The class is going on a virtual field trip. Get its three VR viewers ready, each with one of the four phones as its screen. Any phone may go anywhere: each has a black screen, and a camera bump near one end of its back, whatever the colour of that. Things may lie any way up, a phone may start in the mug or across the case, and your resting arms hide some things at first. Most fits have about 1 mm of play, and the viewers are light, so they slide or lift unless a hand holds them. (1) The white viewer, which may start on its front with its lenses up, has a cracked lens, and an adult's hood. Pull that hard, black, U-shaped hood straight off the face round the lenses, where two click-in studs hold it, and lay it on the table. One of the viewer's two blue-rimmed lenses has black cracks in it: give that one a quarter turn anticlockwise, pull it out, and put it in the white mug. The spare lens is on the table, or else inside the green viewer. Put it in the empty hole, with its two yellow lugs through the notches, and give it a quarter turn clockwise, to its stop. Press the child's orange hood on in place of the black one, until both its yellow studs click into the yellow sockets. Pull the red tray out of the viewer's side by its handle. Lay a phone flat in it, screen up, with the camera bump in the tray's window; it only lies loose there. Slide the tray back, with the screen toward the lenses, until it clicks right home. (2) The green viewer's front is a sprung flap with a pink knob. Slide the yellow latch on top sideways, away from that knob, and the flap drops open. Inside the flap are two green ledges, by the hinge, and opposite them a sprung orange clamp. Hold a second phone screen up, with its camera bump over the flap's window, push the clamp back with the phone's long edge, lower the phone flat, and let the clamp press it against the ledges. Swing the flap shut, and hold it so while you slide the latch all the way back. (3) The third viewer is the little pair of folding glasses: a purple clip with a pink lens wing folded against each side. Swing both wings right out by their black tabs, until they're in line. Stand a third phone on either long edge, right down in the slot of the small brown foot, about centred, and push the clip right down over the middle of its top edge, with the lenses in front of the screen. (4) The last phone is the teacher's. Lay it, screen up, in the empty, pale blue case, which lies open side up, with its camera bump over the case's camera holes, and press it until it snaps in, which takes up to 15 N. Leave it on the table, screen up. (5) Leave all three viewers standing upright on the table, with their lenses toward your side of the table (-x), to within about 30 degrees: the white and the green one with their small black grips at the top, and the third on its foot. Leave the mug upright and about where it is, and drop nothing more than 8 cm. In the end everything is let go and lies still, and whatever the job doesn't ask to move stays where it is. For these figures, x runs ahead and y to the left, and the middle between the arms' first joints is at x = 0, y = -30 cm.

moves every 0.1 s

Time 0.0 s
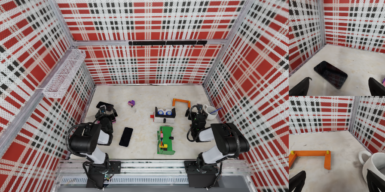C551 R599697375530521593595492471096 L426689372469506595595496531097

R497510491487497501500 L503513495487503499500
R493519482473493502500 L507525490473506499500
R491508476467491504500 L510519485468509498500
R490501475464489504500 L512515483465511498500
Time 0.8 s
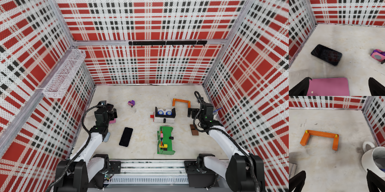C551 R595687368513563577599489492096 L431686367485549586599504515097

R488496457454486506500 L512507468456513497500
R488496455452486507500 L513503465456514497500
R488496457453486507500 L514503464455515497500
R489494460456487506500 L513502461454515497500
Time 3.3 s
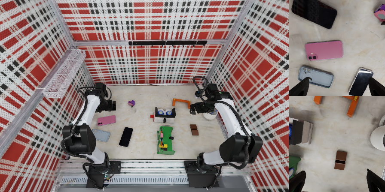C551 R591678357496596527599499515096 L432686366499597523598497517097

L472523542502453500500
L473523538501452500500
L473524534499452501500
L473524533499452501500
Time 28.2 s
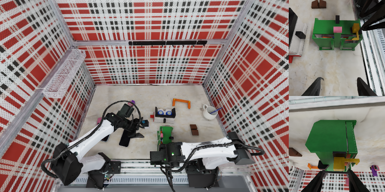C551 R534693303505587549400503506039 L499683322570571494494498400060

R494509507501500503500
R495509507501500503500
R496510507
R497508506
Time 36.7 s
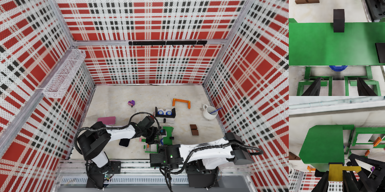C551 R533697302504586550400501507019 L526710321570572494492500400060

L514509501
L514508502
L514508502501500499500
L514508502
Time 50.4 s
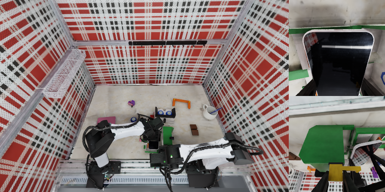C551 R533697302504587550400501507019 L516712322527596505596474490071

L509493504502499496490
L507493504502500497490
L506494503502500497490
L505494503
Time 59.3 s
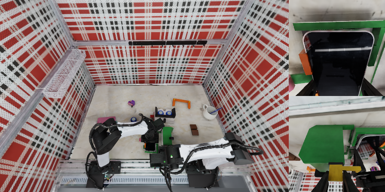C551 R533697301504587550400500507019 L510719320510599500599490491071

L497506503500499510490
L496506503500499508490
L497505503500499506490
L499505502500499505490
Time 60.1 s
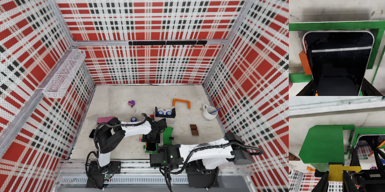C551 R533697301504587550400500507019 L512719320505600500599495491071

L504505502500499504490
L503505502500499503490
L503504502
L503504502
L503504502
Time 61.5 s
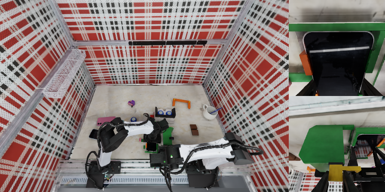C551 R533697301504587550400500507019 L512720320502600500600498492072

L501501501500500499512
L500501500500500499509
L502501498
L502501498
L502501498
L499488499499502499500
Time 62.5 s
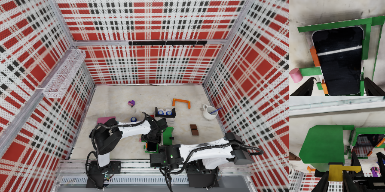C551 R533697301504587550400501507019 L510714320507600504597494478083

L493475508517533478500
L490487506517535479500
L492490505517537479500
L494488505518538477460
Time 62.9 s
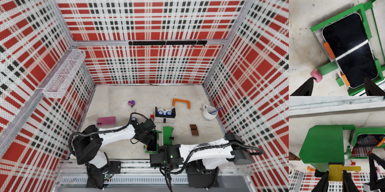C551 R533697301504587550400501507019 L501713320524596511584485448073

L496485506519539476460
L497484505519540475479
L497484503520540475500
L496485501520541474500
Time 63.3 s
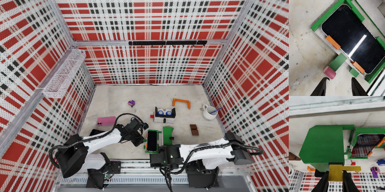C551 R533697301504587550400501507019 L493713320544589510559479422043

L496484499521542474500
L495485498520542474500
L493486495520543474500
L492484498522541474500
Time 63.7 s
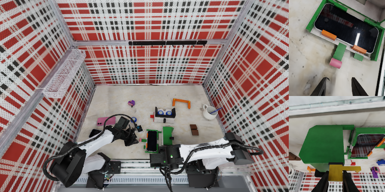C551 R533697301504587550400501507019 L486713321562578503527482405043

L491483499523540473500
L494489503521534477500
L496493506520529479500
L507494505514519484500
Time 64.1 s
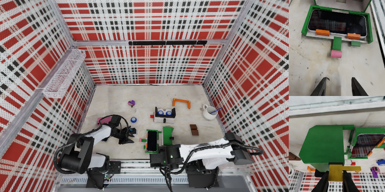C551 R533697301504587550400501507019 L480715322573568494499492400043

L513495503508510489500
L515492501505505492500
L512491502503503493500
L509492501501501493500
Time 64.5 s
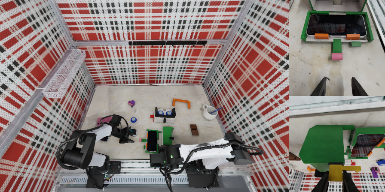C551 R533697301504587550400501507019 L482716323575566493493498400043

L507492500500501493500
L507492500500501493500
L507492499500501493500
L506493500500500494500
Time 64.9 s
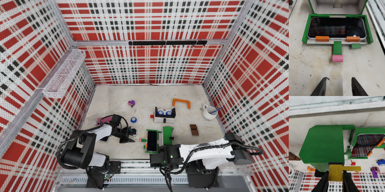C551 R533697301504587550400501507019 L483715323577564493493498400043

L504495499500500496500
L503497499
L501498500
hold
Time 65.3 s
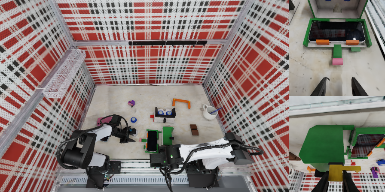C551 R533697301504587550400501507019 L483714323579561493493498400043

hold
hold
L502501502
L504503504501499501500
L507505504
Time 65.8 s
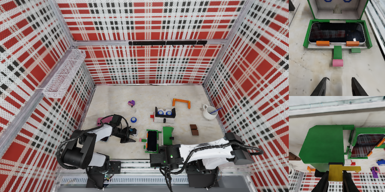C551 R533697301504587550400501507019 L485714323579561493492498400043

L508507504
L508510503
L507511504
L507512504501498502500
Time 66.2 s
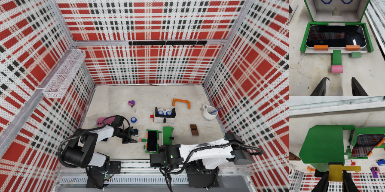C551 R533697301504587550400501507019 L488715322580560492492498400043

L507512505502497502500
L507512506502497503500
L507512507503497503500
L507512509503497504500
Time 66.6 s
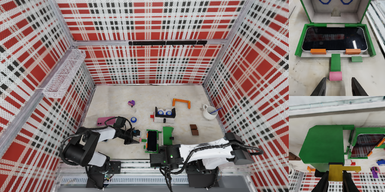C551 R533697301504587550400501507019 L491717322580559492491498400043

L506513508503497504500
L506513507503498504500
L505513507503498504500
L504511506502498504500
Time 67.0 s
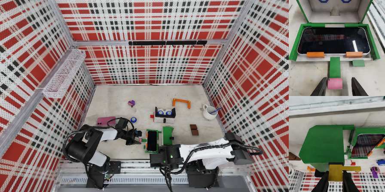C551 R533697301504587550400501507019 L494719321580560491491498400043

L502510505502498504500
L500508505502498503500
L498508506502498503500
L497508506502498504500
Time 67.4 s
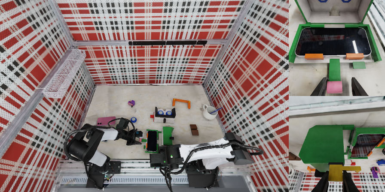C551 R533697301504587550400501507019 L494720321580560491491498400043

L497507506502498504500
L497506506502498504500
L497506506503498504500
L498506505502498503500
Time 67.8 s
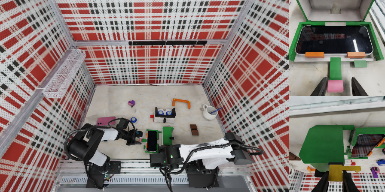C551 R533697301504587550400501507019 L494720321579561492492498400043

L499504504
L499503503
hold
hold
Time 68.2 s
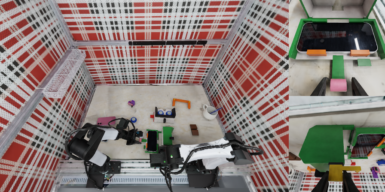C551 R533697301504587550400501507019 L494721322578563494493499400043

hold
hold
L500499499500500500476
L500499499500500500476
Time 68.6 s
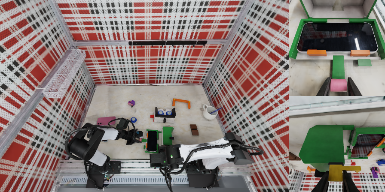C551 R533697301504587550400501507019 L494721322578562494493499400026

L500499500500500500488
hold
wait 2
L496494496497498509507
L491488492494496519500
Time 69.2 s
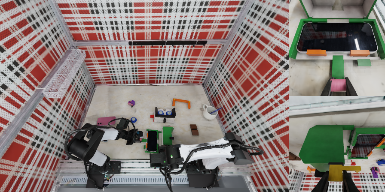C551 R533697301504587550400501507019 L494720322576565494493499400022

L494476492495495527500
L497467492495494530500
R500503499 L505464493496494530500
R500505499 L512462494497495529500
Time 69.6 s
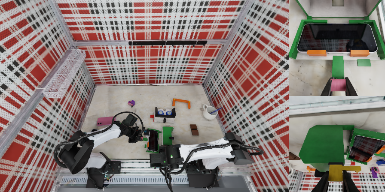C551 R533697302504587550400501506019 L496711322555584496494500400022

R500505498 L520462495498495527500
R499506497 L526464496498495526500
R499507496 L532469495498495525500
R498507496 L537472495499495523500
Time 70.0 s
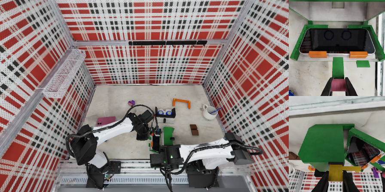C551 R534697301505586550400501508019 L505700321527596498493500400022

R497506496 L545476494500496520500
R496506497 L550481494500496518500
R495506497 L549487495500497512500
R494506497 L544493496500497507500
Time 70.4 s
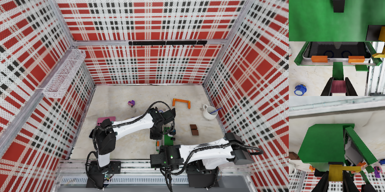C551 R534697301506586550400502509019 L520693320508600499491500400022

R494506497 L533498498500498502500
R494506497 L527499499
R494505497 L520500500
R494505497 L516500500501498497500
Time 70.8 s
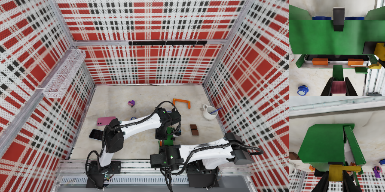C551 R534697301506586550400502509019 L525693319504600499491500400022

R494505497 L513501501501498496500
R494506497 L512501501501498496500
R494506497 L512501501500499496500
R494506497 L512501501500499496500
R494505497 L511501501500499497500
R494506497 L511501501500499497500
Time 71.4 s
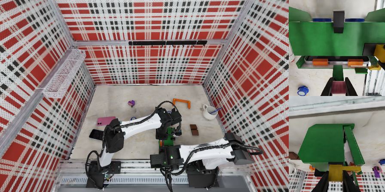C551 R534697301506586550400502509019 L526693319505600500492500400022

R494506497 L510501501500499497500
R494506497 L507501501
R494506497 L504501501
R494506497 L502501501
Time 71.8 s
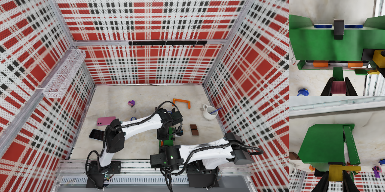C551 R534697301506586550400502509019 L528693319508600500492500400022

R494505497
R494506497 L499501502
R494506497 L498501502
R494506497 L498501501
R494506497 L498501501
R494506497 L497501501
R494506497 L497501501
R494507499 L501502500
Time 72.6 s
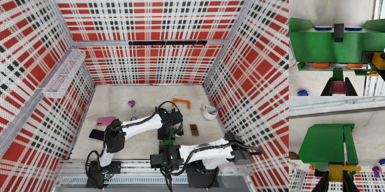C551 R534697301506586551400502509019 L529693319509600499492500400022

R494508500 L506503499
R494508500 L505503500
R494508500 L501502501
R493507503499497502490 L499502501
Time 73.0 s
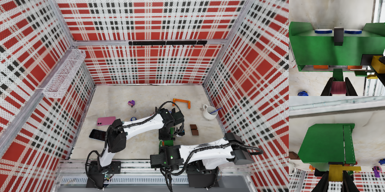C551 R534697301506586551400502509019 L531693319509600499492500400022

R492507507499497502490 L499502501
R493507510499497502490 L499502501
R493507512499497502490 L498502501
R494507509499497502490 L498502501
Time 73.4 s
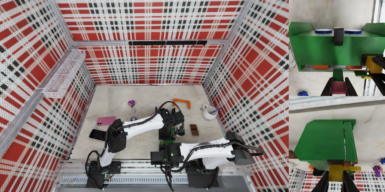C551 R535697304506586551400502508019 L531693319509600499492500400022

R494508507498498502490 L498502501
R494508504498498501490 L498502501
R493508504 L498502500
R493508504 L498502500
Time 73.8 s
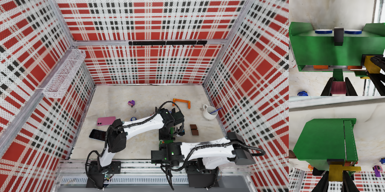C551 R535697305505586551400502508019 L531693319509600499493500400022

R493508504 L498502500
R493508504 L498502500
R493508503 L498502501
R493508503 L498502501
R493508503 L498502501
R497504502499499501490 L498502500501501501520
R500500500500500500490 L498502500501501501520
L495500499500501502512
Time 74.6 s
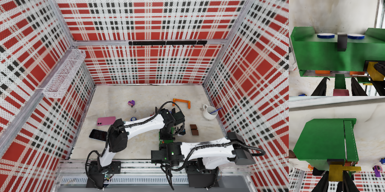C551 R535697305505586551400502508019 L533694320511599500494501400041

L490497497500502503500
R500500500500501500520 L489496497500502504500
R500500500500501500520 L489497497500502504500
R499500501500501501515 L491496497499502503500
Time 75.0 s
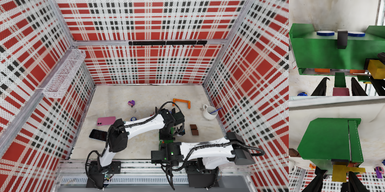C551 R536697305508585551400505508038 L532695320508600500494501400042

R494500500500501503500 L494496497
R494500500500501504500 L497496498
R494500500500501504500 L499496499
R494500500500501503500 L496482501501499499500
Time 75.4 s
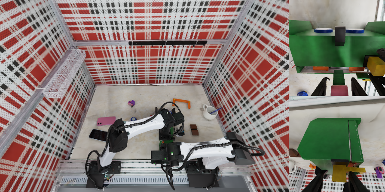C551 R536697305508585551400504508038 L530695319506600499493500400042

R494500500500500503500 L492469503502497500500
R499489491498502502500 L489455517508489494500
R503478483496504500500 L488447530515482489500
R504474481490510508500 L478454540519474485500
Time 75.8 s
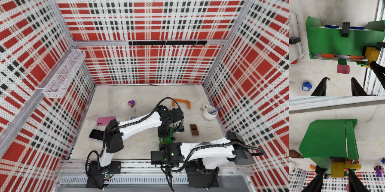C551 R535694303507587549401502510038 L528683323511599507500507400042

R504475483485515516500 L472463549522468484500
R511484492481519520500 L469480552522465484500
R512487499479522523500 L474487555523464483500
R514492503479522523500 L477495556524465482500
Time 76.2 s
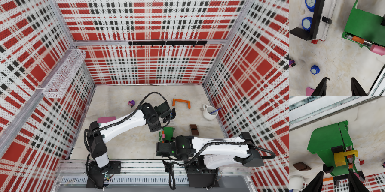C551 R538689302497594534406485531038 L514678335515594530531524408042

R513497501478521523500 L478496557525465481500
R511497500478520524500 L477499558526465479500
R507496500479519525500 L477500560527464478500
R505494500479519526500 L477507561528464478500
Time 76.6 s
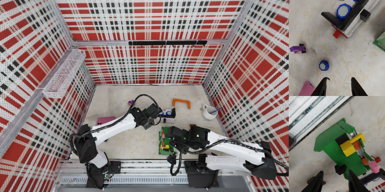C551 R545689305484597518423476559038 L502684347511585552560536428042

R504494500479518526500 L478511561529465478500
R504493500479517527500 L476519557527467479500
R504493498479517527500 L475522553526468480500
R503492499480516528500 L481516541521476484500
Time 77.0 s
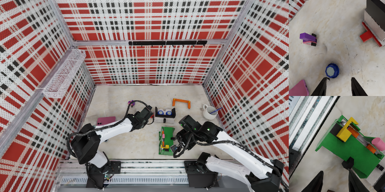C551 R551689308465594507449476583038 L491697359501574568580540455042

R501491500481516528500 L488513530515483489500
R501490502481516529500 L498504522511489492500
R502489502482516529500 L502499516508492493500
R503488504484518530500 L503497513507494494500
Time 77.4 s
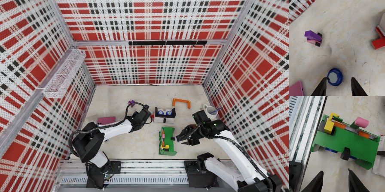C551 R556689312446584504480483596038 L489700363499569572585539465042

R503488506485519529500 L502497511506495495500
R501492510487519527500 L501499510505495496500
R500496514489519524500 L500500509504495497500
R492500507493511517500 L500500508504496497500
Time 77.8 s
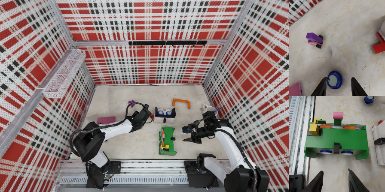C551 R560690317431572507507496600038 L489699364498567574587538468042

R486503500497504510500 L499500505503498498500
R486499498500500507500 L500499503
R489495499501500506500
R493492502502501506500
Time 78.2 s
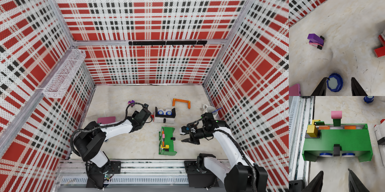C551 R559693317429571506508499600038 L489699365498565576588537470042

R493492501501501506500
R493492500501500506500
R493492499501500506500
R495493499501500504500
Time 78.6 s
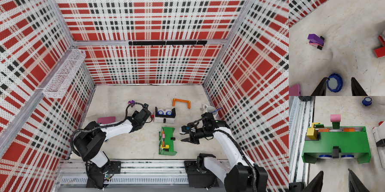C551 R558691317427568507509499600038 L489699365498565576588537470042

R496495499501500503500
R498497499
hold
hold
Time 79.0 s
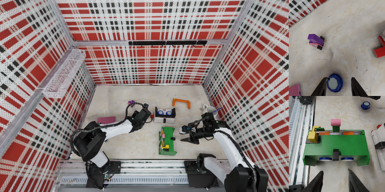C551 R557690317426567508509498600038 L489699365498565576588537470042

hold
hold
R499503501499501499500
R497505503
R495507504
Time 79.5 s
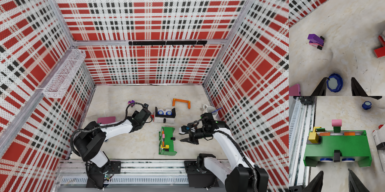C551 R556691316426567507508500600038 L489699365498565576588537470042

R495508505
R494508505502502498500
R494508506502502498500
R494508507502502498500
